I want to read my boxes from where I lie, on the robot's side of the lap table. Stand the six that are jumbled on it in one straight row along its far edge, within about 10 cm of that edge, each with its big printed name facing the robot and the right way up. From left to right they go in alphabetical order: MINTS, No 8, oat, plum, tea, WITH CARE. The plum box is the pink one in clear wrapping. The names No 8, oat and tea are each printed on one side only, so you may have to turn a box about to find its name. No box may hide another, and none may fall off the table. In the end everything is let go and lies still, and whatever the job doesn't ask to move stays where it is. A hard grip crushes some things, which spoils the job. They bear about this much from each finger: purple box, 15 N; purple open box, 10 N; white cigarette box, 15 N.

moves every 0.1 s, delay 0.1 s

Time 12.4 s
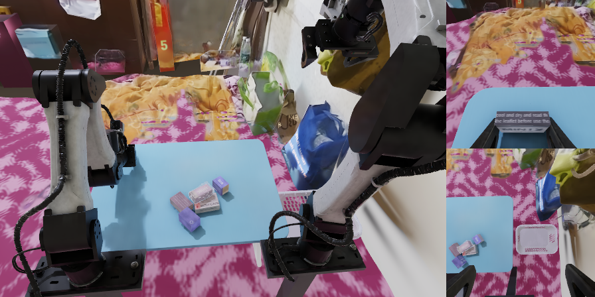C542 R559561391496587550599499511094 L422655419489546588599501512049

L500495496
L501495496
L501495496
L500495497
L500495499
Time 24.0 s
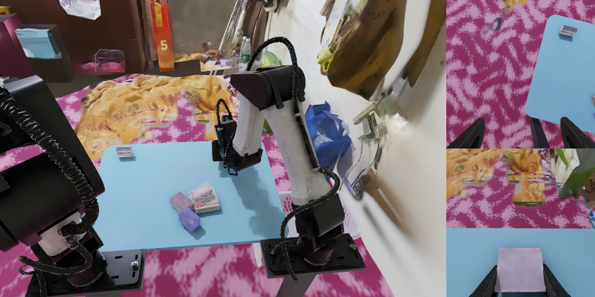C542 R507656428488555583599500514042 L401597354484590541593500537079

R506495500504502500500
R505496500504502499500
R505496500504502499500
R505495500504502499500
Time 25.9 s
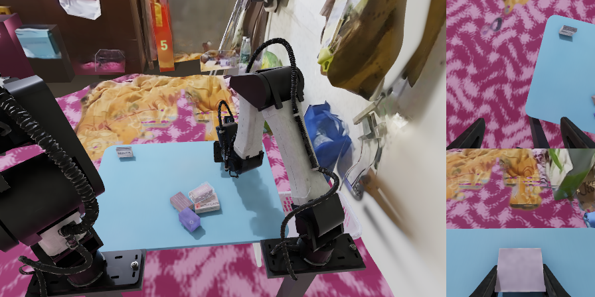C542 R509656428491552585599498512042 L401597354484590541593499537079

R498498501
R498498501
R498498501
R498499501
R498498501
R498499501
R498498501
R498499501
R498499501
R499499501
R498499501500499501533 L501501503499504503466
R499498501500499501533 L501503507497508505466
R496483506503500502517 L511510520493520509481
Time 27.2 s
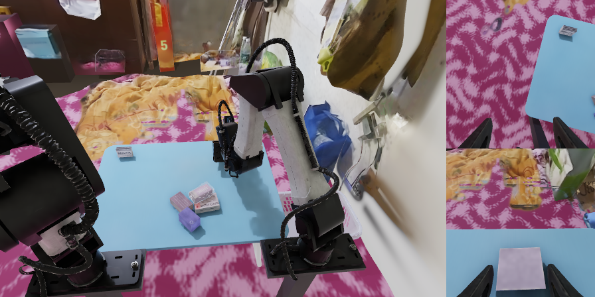C542 R509656428491552585599499512074 L401597354484590541593500536046

R494468510507500504500 L520518532488532512500
R493451514510500506500 L538529537483544514500
R491438516512500508500 L548537535480550516500
R499446505507500507500 L557540527480554519500
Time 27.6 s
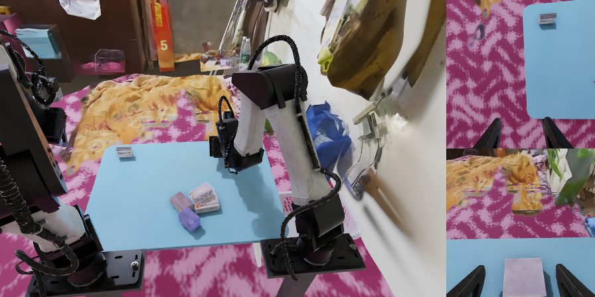C542 R507646431488545588599502512074 L414604367494594534599509493046

R508461493500499505500 L561543519480555520500
R524481469488499501500 L564542509481556522500
R535496450479499497500 L565540505483557524500
R545497440475501496500 L565538495486558525500
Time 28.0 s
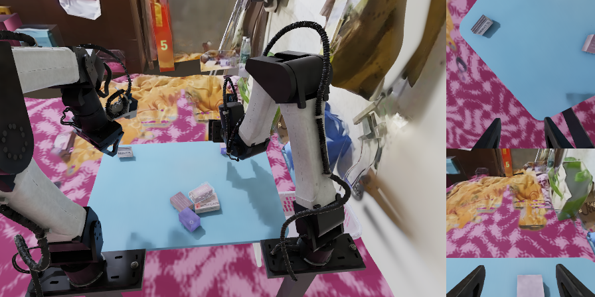C542 R509632426484544588599506515074 L440617374495598518573516433046

R547495437474501495500 L564536489488559526500
R546495434473500494500 L561535479490560528500
R547498432472499493500 L559534473492560529500
R545496432472499493500 L555532465495561530500
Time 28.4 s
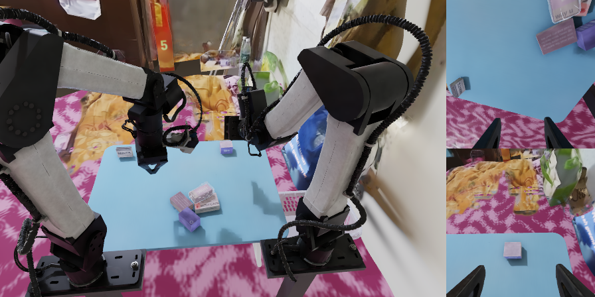C542 R521620412485556581599506514074 L466628370485598514513516402046

R544493433472498493500 L550531459497561530500
R543495430471497492500 L541529456499557528500
R542493429471496492500 L533526456500552527500
R539490428472496493500 L517523467500537520500
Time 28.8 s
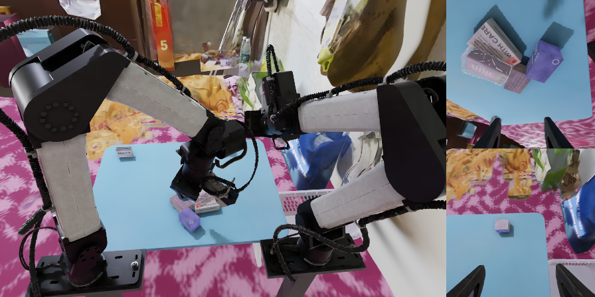C542 R534610398487568572599505513074 L487638355475594524449508414046

R538489426472495494500 L506521477500524513500
R536488426473495495500 L493519494500511509500
R535487426474495495500 L484520503501504508500
R530487433476496496500 L481517504501503509500
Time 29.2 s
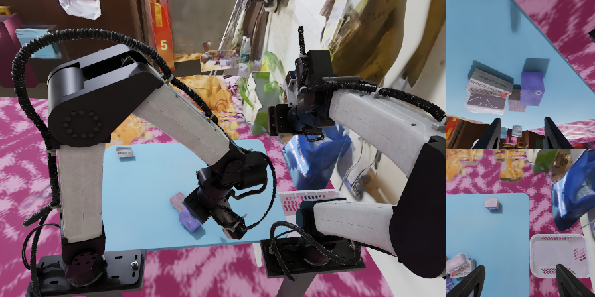C542 R547600383491579561599502512074 L492644350475593527435504424046

R525488440479496498500 L480512502501502509500
R518498457482498498500 L482506501501502509500
R511507472484499498500 L483503500501502509500
R503511481487498499500 L482502500501502509500
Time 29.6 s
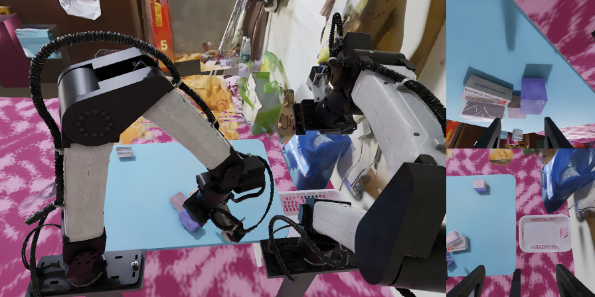C542 R556595373495586552599499510074 L491647350475593526435504424046

R501507485491499500500 L482502500501502509500
R500505487493499500500 L483501500501502509500
R501503488495500500500 L484501499501502508500
R501502489495500501500 L487500498500502506500
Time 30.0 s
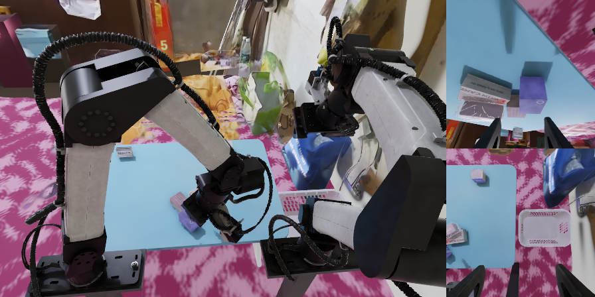C542 R555596372495588548599499512074 L489647351472592528434503425046

R501502489495501501500 L489499497499501505500
R500502490496501501500 L493499498499501503500
R499502493497500501500 L496499498
R499502495 L497499498
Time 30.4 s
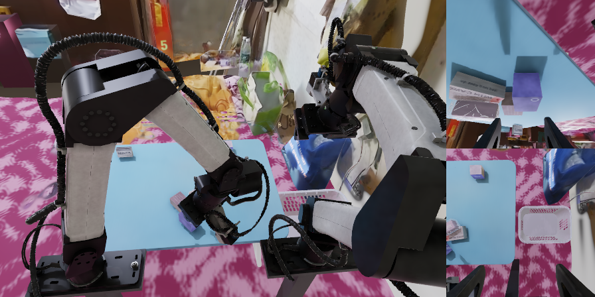C542 R556596370495589545599499512074 L487647351469591529433500426046

R499501498 L498499498
hold
hold
hold
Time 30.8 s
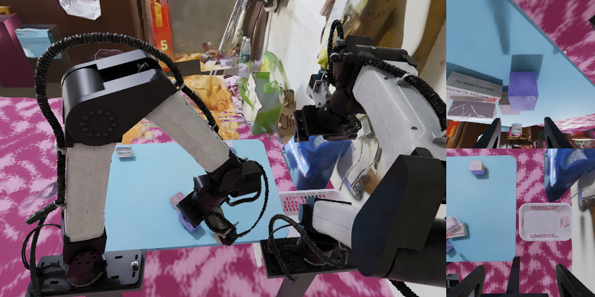C542 R556597369495590544599500512074 L486647350468591528433499426046

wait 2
L501501500
hold
L503506502501499498500
L504510503501499497500
L503514504
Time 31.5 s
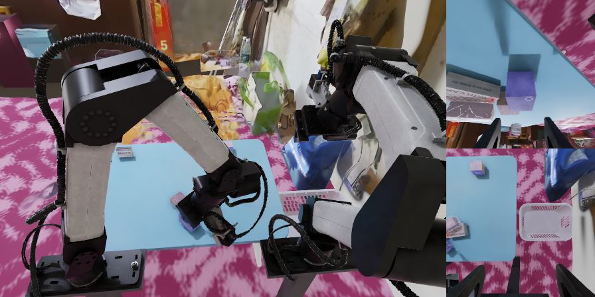C542 R556597369495590544599500512074 L486648350467590528433498426046

L503517505501499497500
L504515505
L506512505501500498500
L508508505501500497500
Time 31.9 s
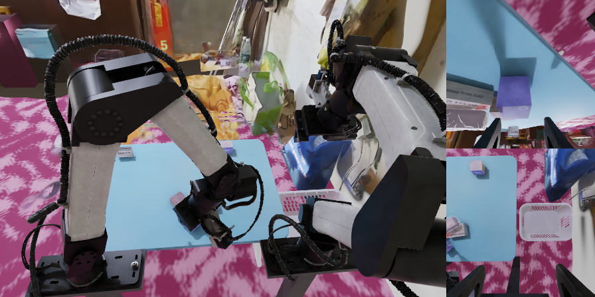C542 R556597369495590544599500512074 L484651350466590527433497425046

L508507505502500497500
L509505505502500496500
L509505505502500496500
L508504505502500497500
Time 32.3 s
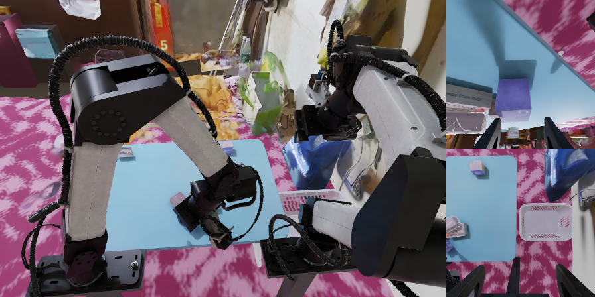C542 R556597369495590544599500512074 L484651350466590527433497426046

L508504505502500497500
L507504504501500497500
L505502503
L504501502
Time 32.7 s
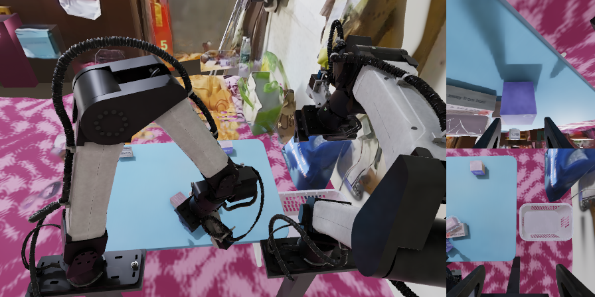C542 R556597369495590544599500512074 L485652351468591528433499426046

L502500501
hold
hold
hold
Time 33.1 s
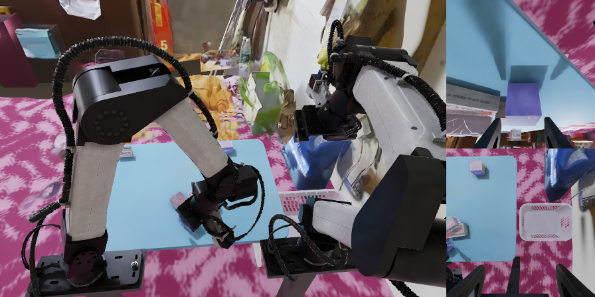C542 R556596369495590544599500512074 L486653351469591528433500426046

L500502500
L500503501
L500509502
L501513504501500499500
L500512502
L498509501500500500500
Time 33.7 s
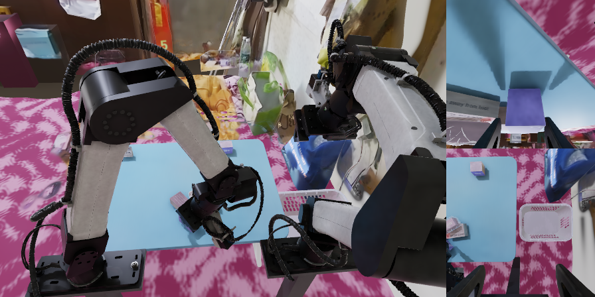C542 R556596369495589544599500512074 L486656352469591528433500425046

L497505500
L497503500
L498502499
L498501499
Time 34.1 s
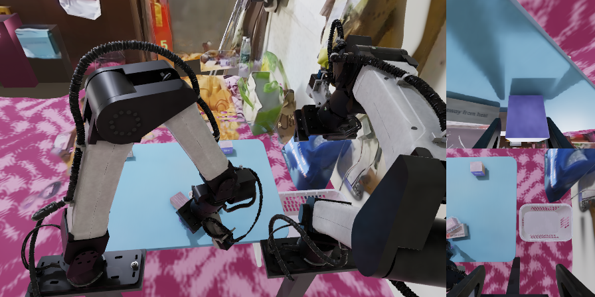C542 R556596369495589544599500512074 L485657352469591528433500425046

L498501499
L498501499
L498501499
L498501499
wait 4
L500500500500500500484
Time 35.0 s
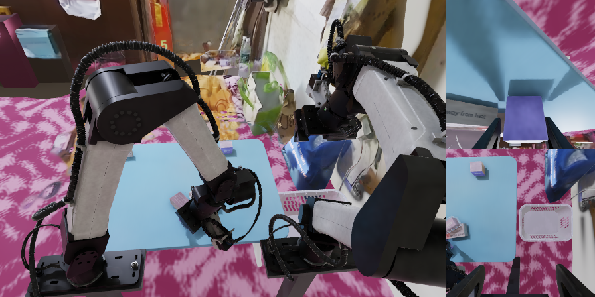C542 R556596369495589544599500512074 L485657352468591528433500425046

L500500500500500500485
L500500500500500500492
hold
hold
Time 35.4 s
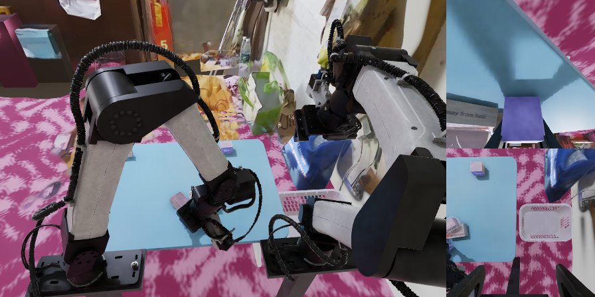C542 R556596369495589544599500512074 L485657352468591528433500425031

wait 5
L500500500500500500495
L500500500500500500495
L500500500
hold
hold
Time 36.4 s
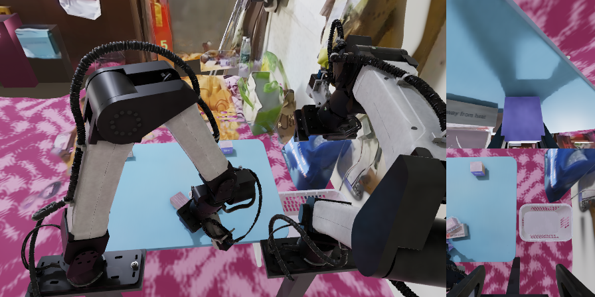C542 R556596369495589544599500512074 L485657352468591528433500425027

hold
L503485502
L506470503501500499500
L504449502
L504429502
L506427509507492492500
L504434514511486487500
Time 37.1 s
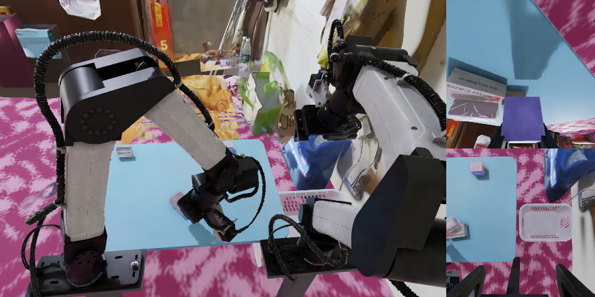C542 R556596369495589544599500512074 L488642354473591530434505425027

L491462521519472478500
L482483529525461469500
L476494535530453461500
L482493543535449455500
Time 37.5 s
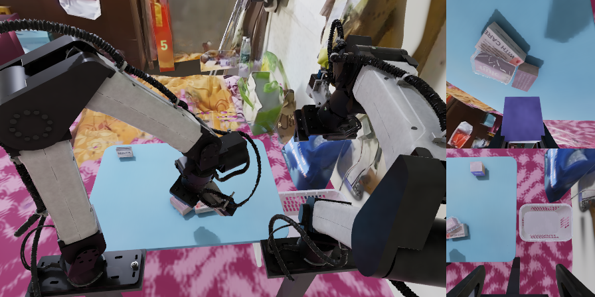C542 R556596369495589544599500512074 L479637358479590539462530412027

L491485551540448450500
L494479556544447447500
L490482555544447448500
L486485554543447449500
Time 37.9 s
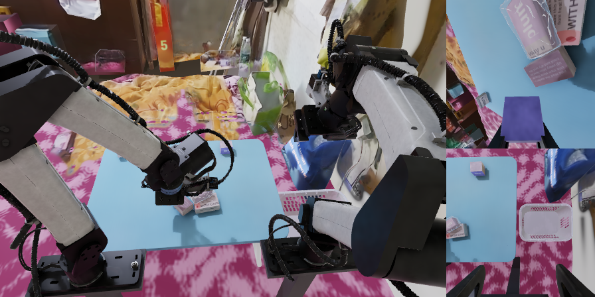C542 R556596369495589544599500512074 L468640367484580559522561424027

L484483553544447448500
L481481552545446447500
L479480550547446448500
L477479548548446449500
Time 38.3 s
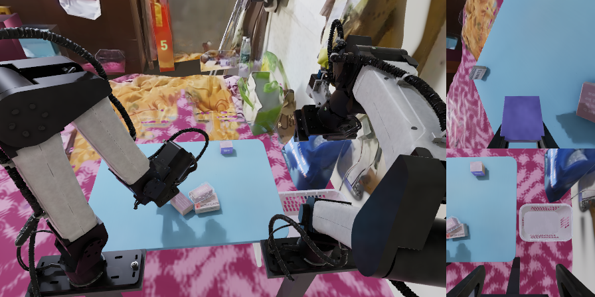C542 R556596369495589544599500512074 L457644377475565572573562470027

L480478552549447449500
L482476557551447448500
L485483556549451452500
L485491553547455457500
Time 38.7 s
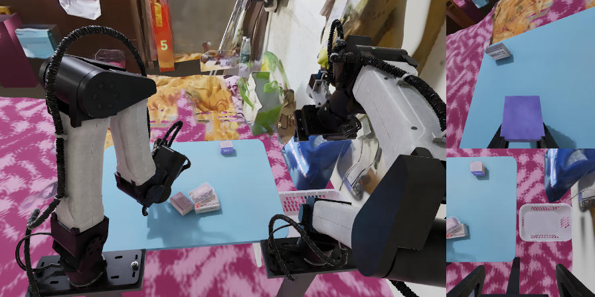C542 R556596369495590544599500512074 L448646388457551574590532531027

L488500538536467468500
L491505527526477478500
L499498519519487486500
L503494517515492491500
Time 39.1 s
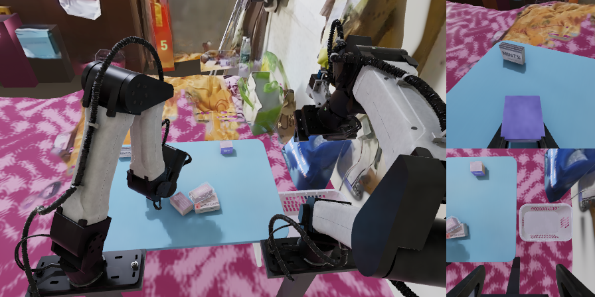C542 R556596369495590544599500512074 L443653393447546571582506557027

L502491512511495494500
L501493509509497496500
L499495504506498498500
L497497499504498500500
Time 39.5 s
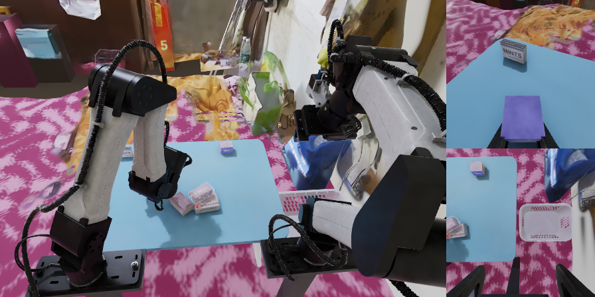C542 R556596369495590544599500512074 L443653394447545571581503558027

L497497498503498500500
L497497499503498500500
L498496501503498500500
L499496501504498499500
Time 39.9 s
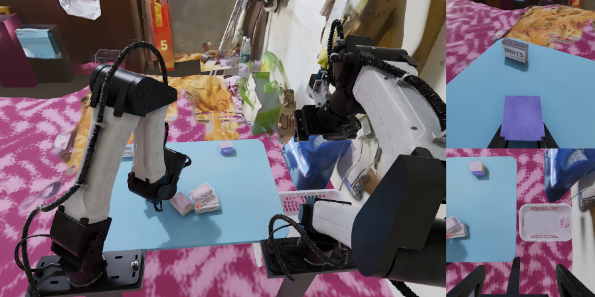C542 R556596369495590544599500512074 L443654393446545571581504559027

L499496501504498499500
L499496501504498499500
L499496502503499500500
L500496502503499499500
L501496503503499499500
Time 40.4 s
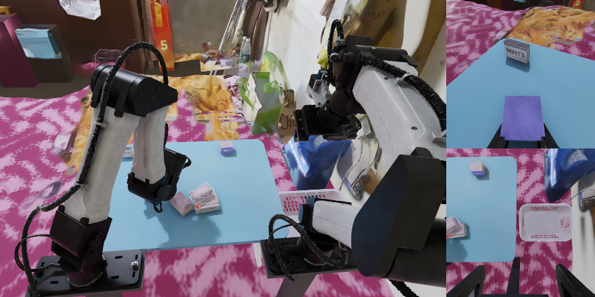C542 R556596369495590544599500512074 L442654393446544571581504559027

L501496503
L501497503
L502498503
L501498502
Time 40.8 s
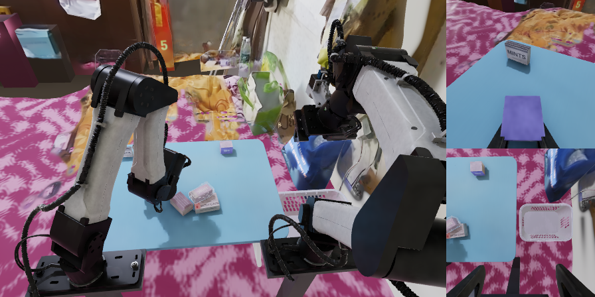C542 R556596369495590544599500512074 L442653393445543571580503560027

L501499502
L501499501
hold
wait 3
L501500501500500500540
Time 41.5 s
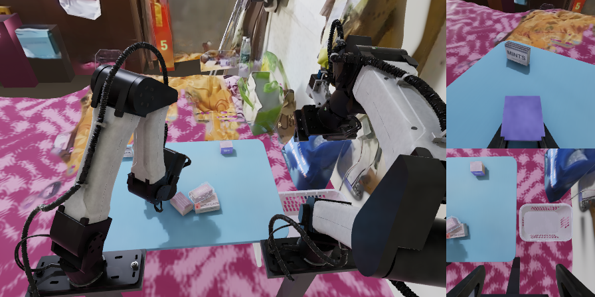C542 R556596369495590544599500512074 L442653393445543572580502560027

L501500501500500500540
L506488500503500498540
L512477500507500496521
L517468486500503499512
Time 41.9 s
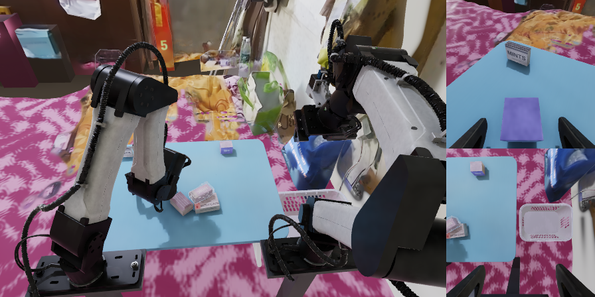C542 R556596369495590544599500512074 L443651394445542572579499561086

L520465469491508504500
L513477466477520511500
L503492469466529516500
L499509480458539517500
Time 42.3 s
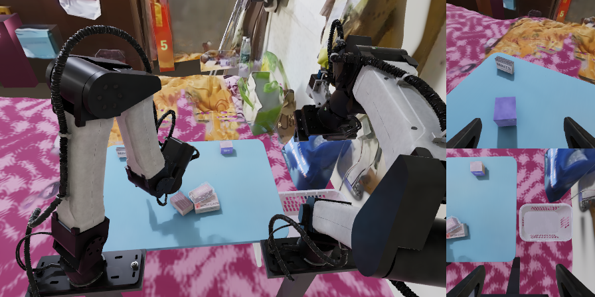C542 R556596369495590544599500512074 L450637389455545578587502549087

L504515489454547514500
L506516491454551511500
L510515489454553509500
L512515487454553506500
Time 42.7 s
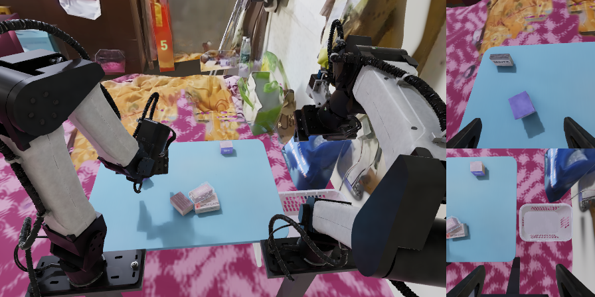C542 R556596369495590544599500512074 L446637389474569568596524513087

L512518483453552504500
L510514480453551502500
L508511476453550501500
L507507474454548500500
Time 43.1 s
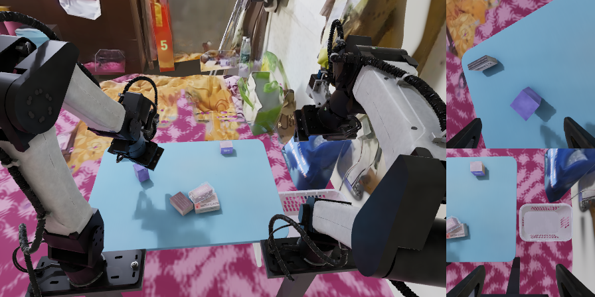C542 R556596369495590544599500512074 L444638393491589544590526465087

L505502472454547499500
L504500476458542498500
L504498479462537497500
L503502482471525498500
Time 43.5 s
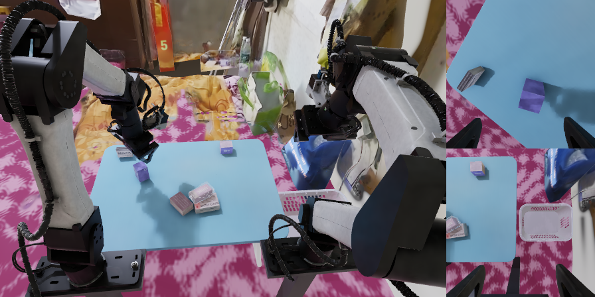C542 R556596369495590544599500512074 L442637397497599515569513429087

L503507484480514498500
L503516484487507497500
L504523487492504496500
L504520489493503496500
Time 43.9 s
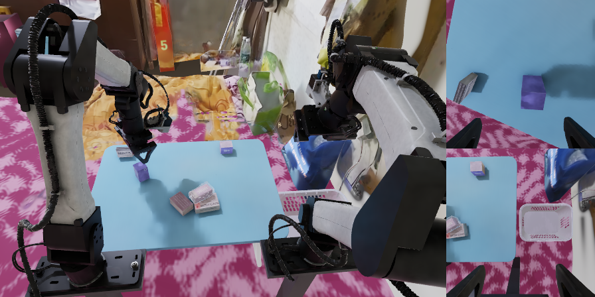C542 R556596369495590544599500512074 L442640396496600504562506422087

L504517489494503496500
L504512488494503496500
L504509488494502496500
L504508487494502496500
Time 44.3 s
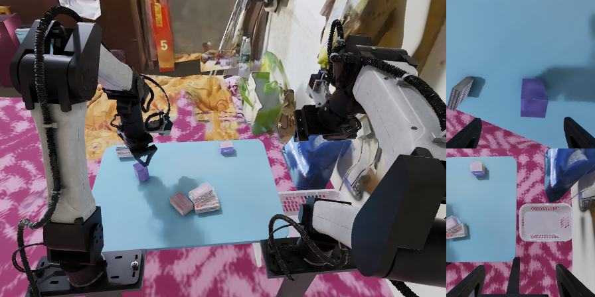C542 R556596369495590544599500512074 L442642397496600505561506421087

L504508487494502496500
L504507487494502496500
L504507486494502496500
L504507487494502496500
L504505489495501496500
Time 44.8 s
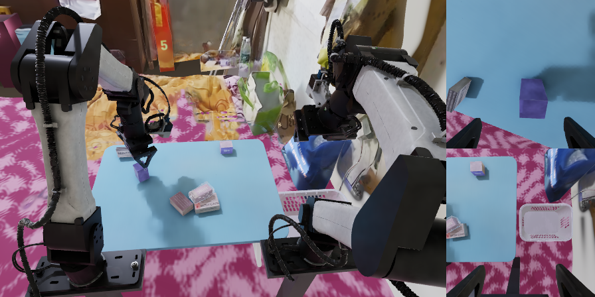C542 R556596369495590544599500512074 L442644396497600503560504420087

L504502492496501497500
L503500493497500498500
L502500494
L501500495
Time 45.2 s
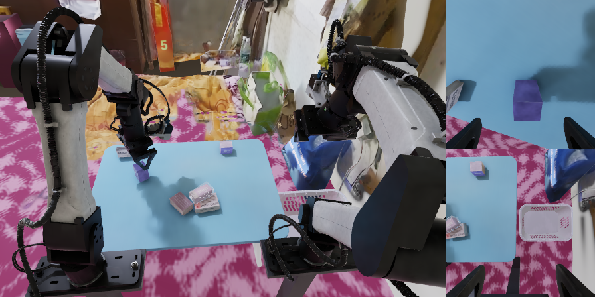C542 R556596369495590544599500512074 L443644395500600501560501420087

L500500497
hold
hold
hold
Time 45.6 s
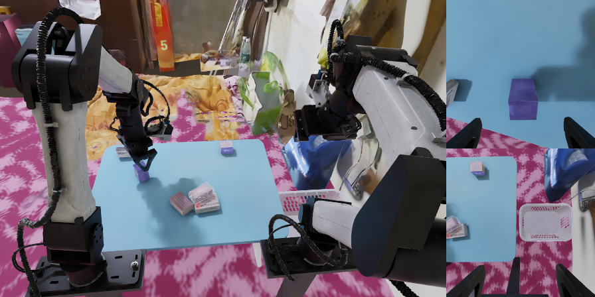C542 R556596369495590544599500512074 L443644394500600499560499420087

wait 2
L499500500
L499501500
L499506501501499500500
L498510503502499500500
L498515504
L498518508504499500500
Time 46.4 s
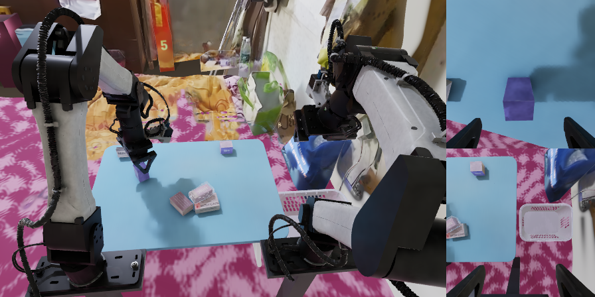C542 R556596369495590544599500512074 L443647392500600496560497420087

L499519511505499500500
L500519512506500500500
L500518512506500500500
L500516511505500500500
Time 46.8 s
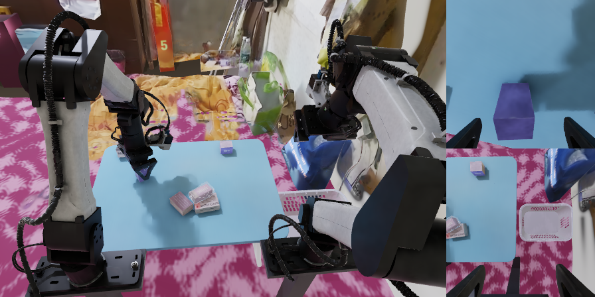C542 R556596369495590544599500512074 L443653391500600496560497420087

L500511511505500500500
L500507511505499500500
L500503510505499500500
L500502510504500500500
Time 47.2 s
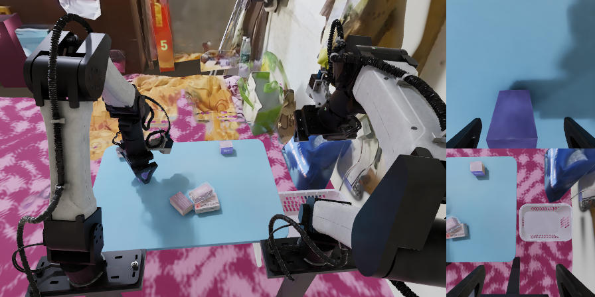C542 R556596369495590544599500512074 L443655391500600496560497420087

L499502509504500500500
L499502509504500500500
L500501510504499500500
L500501508504499500500
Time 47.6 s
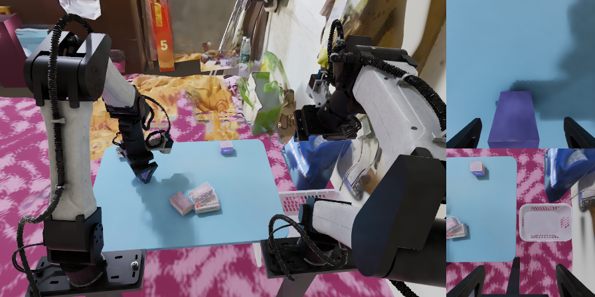C542 R556596369495590544599500512074 L443655392500600497560498420087

L500501506
L499500504
hold
hold
